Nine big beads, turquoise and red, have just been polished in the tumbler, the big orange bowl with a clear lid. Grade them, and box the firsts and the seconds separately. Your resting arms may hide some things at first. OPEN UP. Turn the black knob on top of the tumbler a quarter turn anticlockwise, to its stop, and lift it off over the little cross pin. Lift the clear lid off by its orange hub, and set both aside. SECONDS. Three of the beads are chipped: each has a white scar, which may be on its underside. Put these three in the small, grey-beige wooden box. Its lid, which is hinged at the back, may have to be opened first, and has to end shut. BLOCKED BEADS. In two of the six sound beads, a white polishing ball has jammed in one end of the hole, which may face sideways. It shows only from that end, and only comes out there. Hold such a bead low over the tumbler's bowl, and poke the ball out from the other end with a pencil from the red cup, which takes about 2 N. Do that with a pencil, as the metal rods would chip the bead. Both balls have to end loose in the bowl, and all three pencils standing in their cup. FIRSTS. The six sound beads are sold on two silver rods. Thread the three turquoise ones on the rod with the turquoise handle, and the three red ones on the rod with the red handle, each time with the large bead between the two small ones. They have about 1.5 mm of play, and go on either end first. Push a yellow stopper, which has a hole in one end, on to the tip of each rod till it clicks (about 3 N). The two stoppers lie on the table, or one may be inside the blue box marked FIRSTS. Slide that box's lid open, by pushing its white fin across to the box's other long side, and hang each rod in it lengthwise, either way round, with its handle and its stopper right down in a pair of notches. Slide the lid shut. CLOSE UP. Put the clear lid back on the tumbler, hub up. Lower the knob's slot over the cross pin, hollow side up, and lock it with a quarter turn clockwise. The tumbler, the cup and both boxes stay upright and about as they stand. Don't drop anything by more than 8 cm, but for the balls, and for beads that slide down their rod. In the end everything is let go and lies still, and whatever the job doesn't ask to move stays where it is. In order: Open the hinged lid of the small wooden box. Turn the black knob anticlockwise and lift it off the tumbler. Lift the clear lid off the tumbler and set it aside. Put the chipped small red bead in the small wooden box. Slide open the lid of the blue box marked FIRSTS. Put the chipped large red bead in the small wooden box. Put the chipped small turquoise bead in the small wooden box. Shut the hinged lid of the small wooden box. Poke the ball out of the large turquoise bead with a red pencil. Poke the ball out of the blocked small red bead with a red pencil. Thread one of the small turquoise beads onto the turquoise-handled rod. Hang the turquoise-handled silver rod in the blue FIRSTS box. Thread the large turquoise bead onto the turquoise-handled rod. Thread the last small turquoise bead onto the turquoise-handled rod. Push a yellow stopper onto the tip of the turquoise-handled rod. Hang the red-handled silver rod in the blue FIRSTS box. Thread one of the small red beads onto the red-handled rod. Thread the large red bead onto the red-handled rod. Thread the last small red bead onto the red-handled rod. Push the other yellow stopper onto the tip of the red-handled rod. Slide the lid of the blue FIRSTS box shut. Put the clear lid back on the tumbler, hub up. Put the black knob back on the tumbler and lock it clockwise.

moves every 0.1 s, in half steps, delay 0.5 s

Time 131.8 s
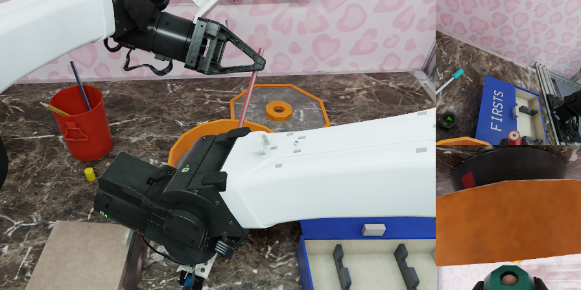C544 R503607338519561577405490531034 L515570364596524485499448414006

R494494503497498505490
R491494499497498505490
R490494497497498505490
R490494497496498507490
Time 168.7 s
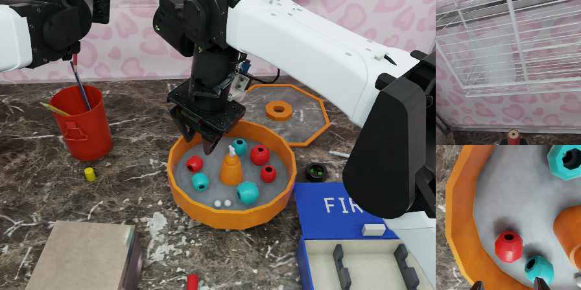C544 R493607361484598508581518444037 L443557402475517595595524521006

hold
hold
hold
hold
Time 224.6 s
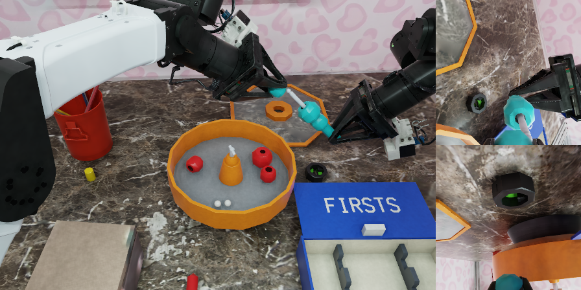C544 R551613372432574501487489401016 L525591379581555519558422476026

R497496501 L523548488493500505490
R497496501 L519550488491500507490
R495490501 L517546487490500508490
R492488502503500506490 L514546488490500508490
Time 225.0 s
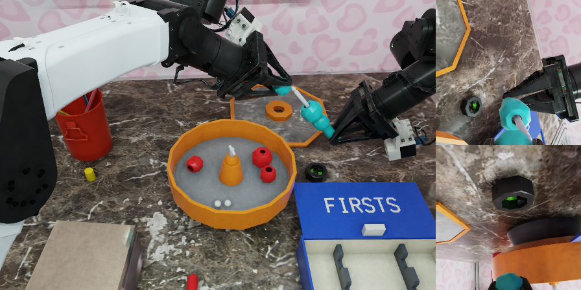C544 R551613372433574500488489401016 L527590379582553519557422474026

R492490502503500506490 L514546488490500508490
R492490502503500506490 L514546488492502509490
R492488502503500506490 L512546488492502509490
R492488502503500506490 L512548488491500511490
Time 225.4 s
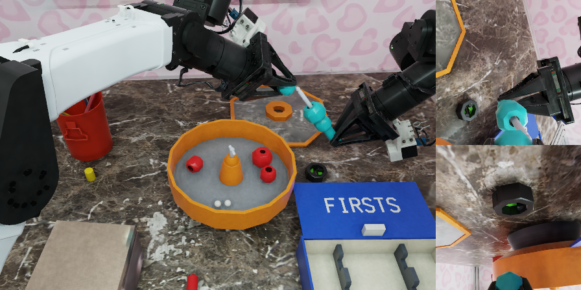C544 R552614372434576500487489401016 L529590379583552520555421474026

R494488503503500506490 L512548488491500511490
R492488502503500506490 L512548488489500510490
R492488502503500506490 L503542490489500510490
R492488502503500506490 L493538491489502510490
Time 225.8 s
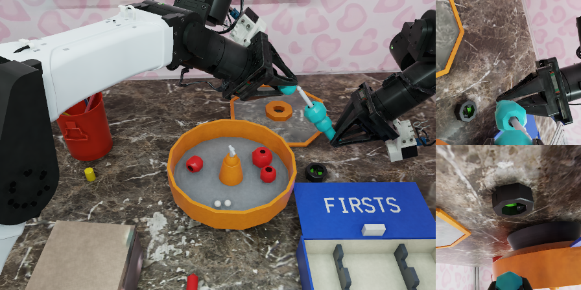C544 R552614372435576500487489401016 L529590379583552520555421473026

R492488502503502506490 L488532493489502510490
R492490502503502506490 L482528494489500510490
R494490503501502505490 L477522496489500510490
R494488503 L472518497489500510490
R496488502 L468512500492500509490
R500490504 L465510500492500509490
R504492505 L461508503491498511490
R505492503 L458504505491496511490
R506492501 L457508510493492512490
R507492500 L454524515493488517490
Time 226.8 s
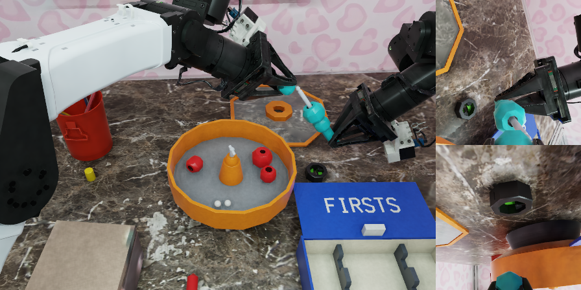C544 R550614372433574500488489401016 L528590378584552519555421473026

R505494499 L446526521492486518490
R505494499 L436526525492486518490
R505494499 L431520527493484519490
R505494499 L426516528493484519490
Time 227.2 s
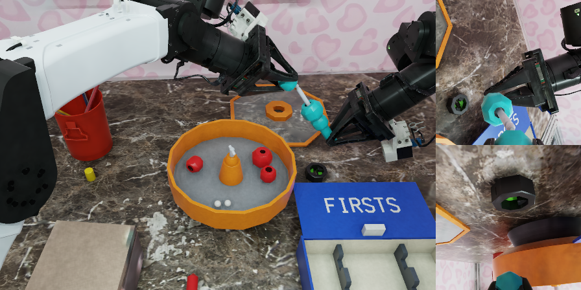C544 R550614372433574500487488402016 L528586377586549514551419471026

R503494499 L430518529493484519490
R501494498 L440522527494484518490
R502494501 L449530524494484518490
R502496501 L453536521492484518490
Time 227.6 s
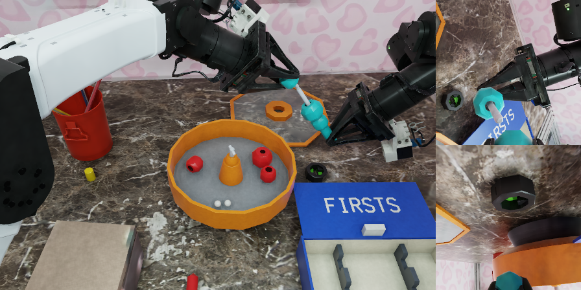C544 R550614372433574500487488402016 L528584375587548512550419470026

L453540521492484518490
L454544524492484518490
L457542521492486518490
L464538518493486517490
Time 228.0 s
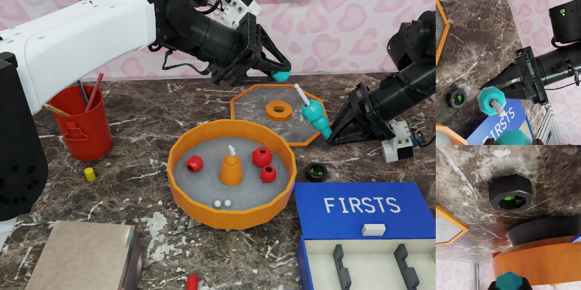C544 R550614372433574500487488402016 L525582376587548513550419470026

L478532510495490513490
L494522503495494509490
L500516500
L503510499
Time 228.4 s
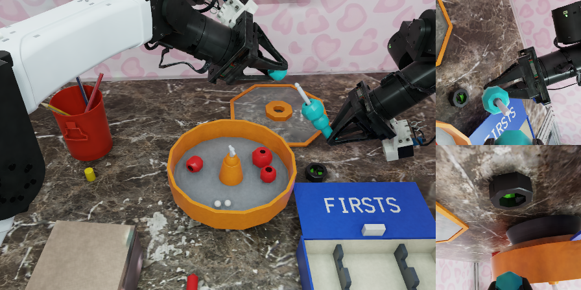C544 R550613372433574500488489401016 L523582377586550514551419471026

L502506501
L503506502
L503504502
L503504502
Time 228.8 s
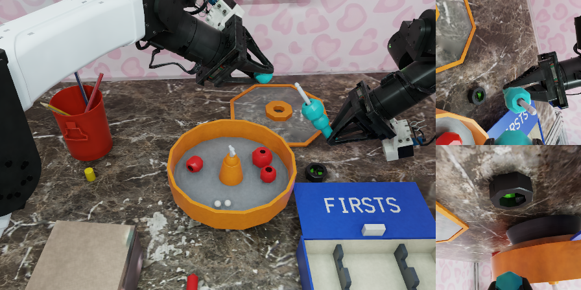C544 R550613372433574500488489401016 L518585379582555517558422476026

L503504502
L503504502
L503504502
L503504502
L503504502
L503504502
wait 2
L502494501
L502492501
L503494499
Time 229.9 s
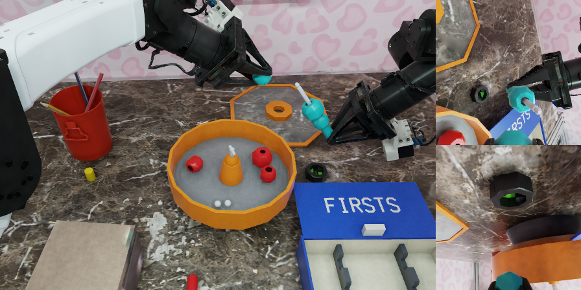C544 R550613372433574500487489401016 L518586379581556518559422477026

hold
hold
hold
hold
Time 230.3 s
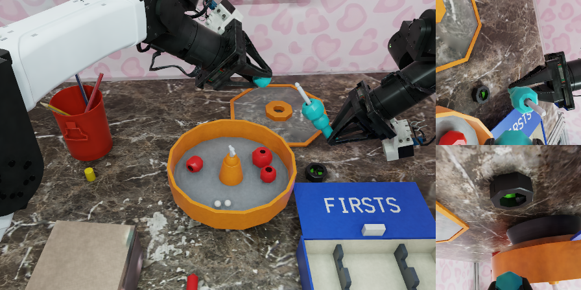C544 R550613372433574500487489401016 L518586379581556517559422477026

R494496475492496498490 L493498480497502501490
R487494451484494495490 L486494461495502501490
R477488424478490494490 L476488437491502504490
R468482405474488494490 L469466422493502505490
R463486397469486493490 L470440420496502502490
R462488394467486492490 L468436416496502502490
R466492392465486493490 L465448413494500503490
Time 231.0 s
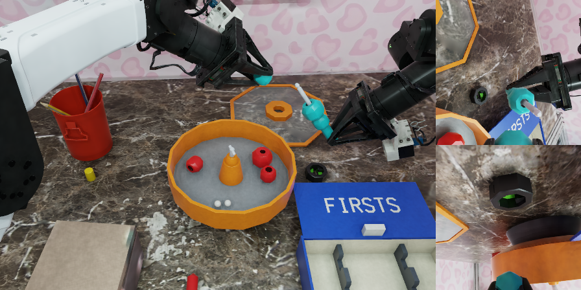C544 R550613371433574500487488402016 L518587379581556517558422477026

R468494393465488493490 L462466411490500506490
R469492398467488492490 L464472414490500506490
R471494411472490493490 L468472423490500506490
R477494421475492495490 L472474433493500505490
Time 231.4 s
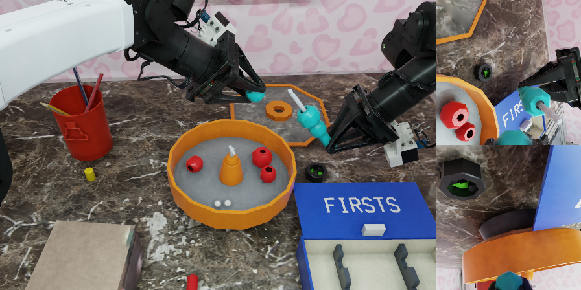C544 R546609362435576490493481402016 L515587370580559513560422481026

R482498432478494494490 L474478441494500503490
R487500444480496495490 L478486450495500504490
R490502450480496495490 L481488457495500504490
R491504453480498495490 L483488462495500504490
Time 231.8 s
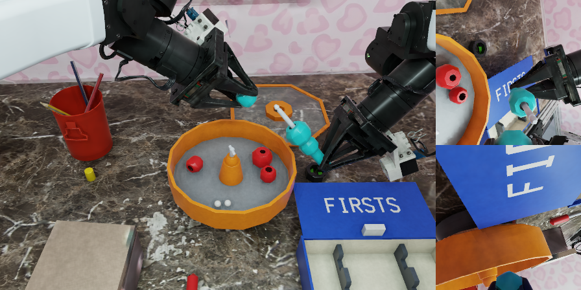C544 R540607349439576478499472404016 L510581359579560511561423484026

R492504454480498495490 L483488462495500504490
R492502454482498494490 L483488462495500504490
R492500454482496494490 L483486462
R492502454482496494490 L483488462
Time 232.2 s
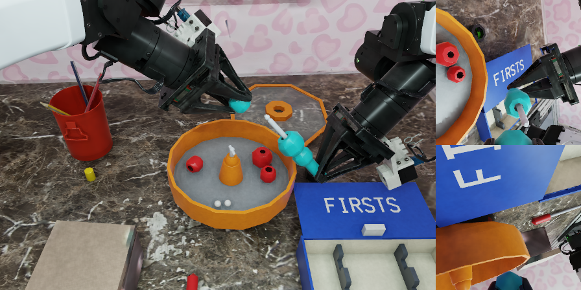C544 R537605343441575472503467406016 L508579352579561509562423485026

R495504458481498496490 L484488465
R499506462484500495490 L485490470
R500506468484500495490 L488492477
R501504470486500496490 L490494478
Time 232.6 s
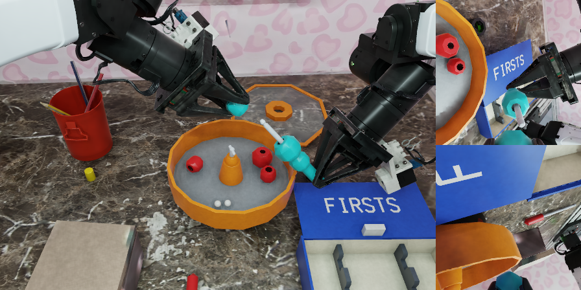C544 R536604340442575469504465406016 L507578350578562509562423486026

R500504472486500496490 L490494478
R500506472486500496490 L490494478
R500504477488500497490 L491492483
R500502484492500498490 L494494490
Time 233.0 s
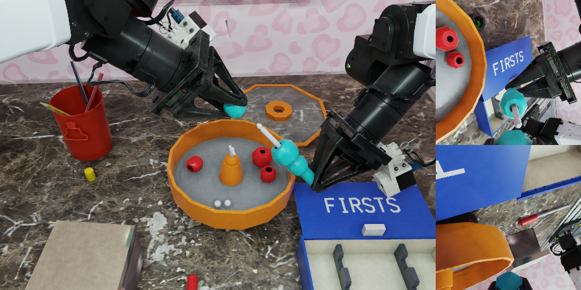C544 R535604338442575467505464407016 L506577349578562508562423486026

R500500493 L495500497
L497506501
L499506502
L499504502
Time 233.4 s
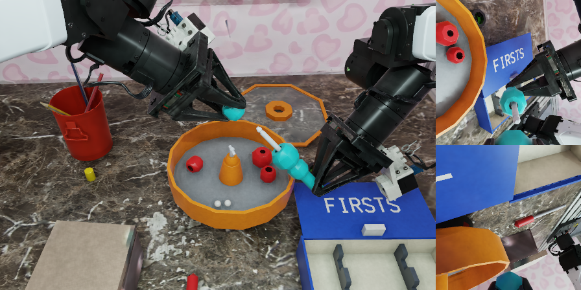C544 R535604336443574465505460408016 L505577347578562508562423486026

L499502502
L501502503
hold
hold
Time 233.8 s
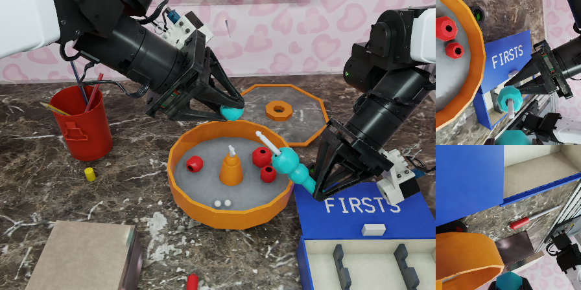C544 R535605334444574463504458409016 L505576345578562507563423487026

L502500513499500502490
L502502524
L508502526
L514510527501502503490
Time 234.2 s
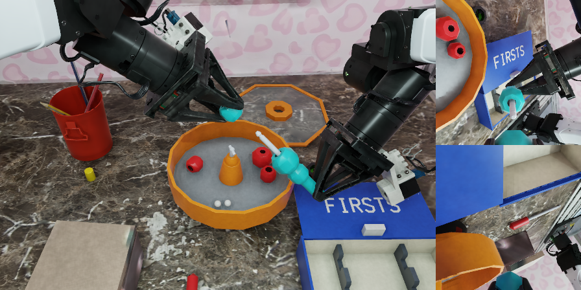C544 R535605334444574463504458409016 L505576345577563508563424487026

L515518514
L517520507
L519518499
L518522497
L513520501
L511516502
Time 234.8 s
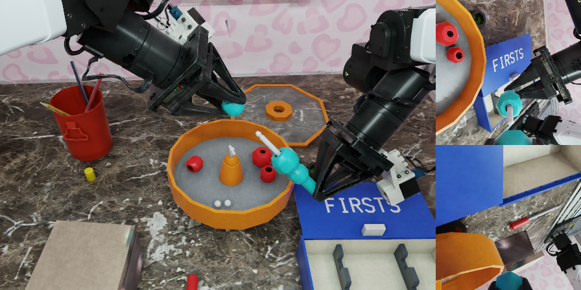C544 R535605334444574463504458409016 L506576347577563508564424487026

L511508504
L511506502
L512506500
L513502498
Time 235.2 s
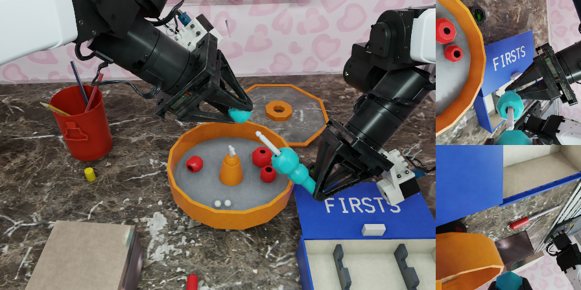C544 R535605334444574463504458409016 L508578346576564506565425487026

L512498500
L508494502
L504488505505498496490
L504488505505500496490
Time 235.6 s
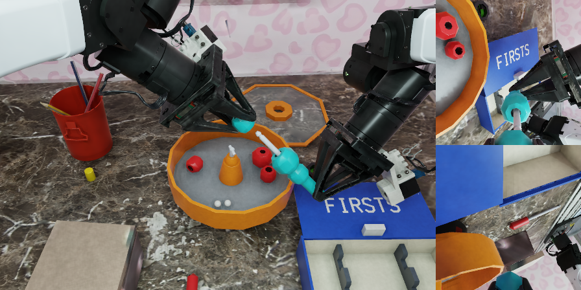C544 R535605334444574463504458409016 L509581345576565505565425488026

L502488504
L502488504
L502488504
L502490501
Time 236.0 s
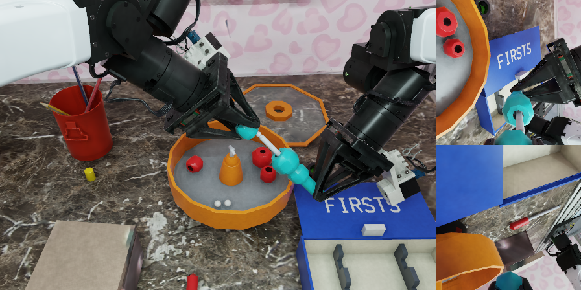C544 R535605334444574463504458409016 L510583344575565505566425488026

L502494501
L502496501
hold
hold
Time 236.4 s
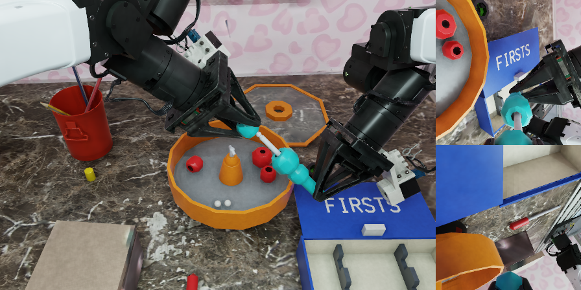C544 R535605334444574463504458409016 L510582345576565506565425488026

hold
L503500499
L505502499
L506504497
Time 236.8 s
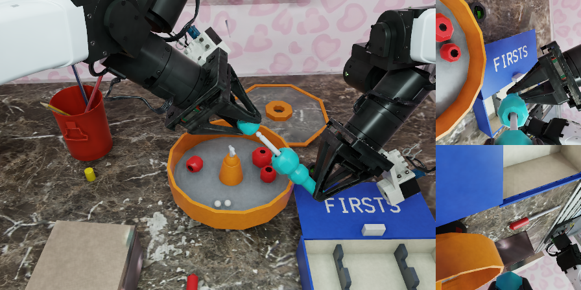C544 R535605334444574463504458409016 L511582345576564507564425487026

L509506496500498500490
L509510496
L507512495
L508514498
L513516498
L516518496
L521520496
L500500500
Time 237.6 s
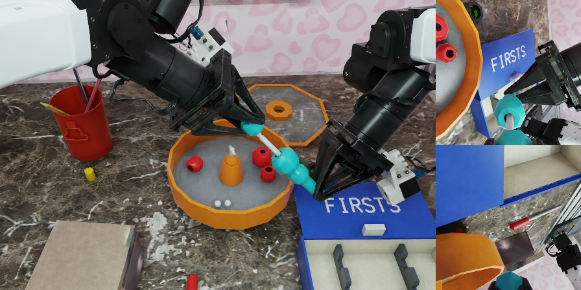C544 R535605334444574463504458409016 L512582344577564507564424486026

L500500500
L496498502
hold
hold
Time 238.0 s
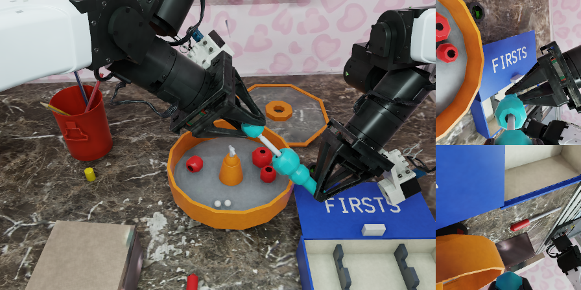C544 R536605335445575463504458409016 L512583344576564508565425488026

hold
L503502502
L509506501501500498490
L511506502
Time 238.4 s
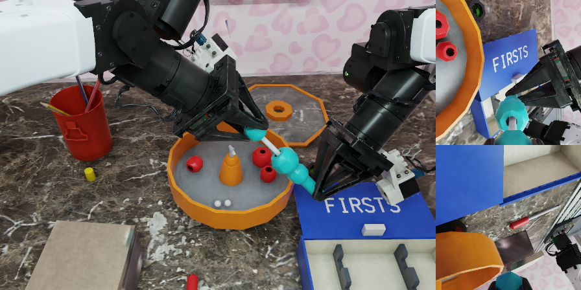C544 R535605334444574463505458409016 L513583344576564508565425487026

L511510502
L513514501
L515514502
L514516499
L515518497
L514520496
L510516499
L506510501
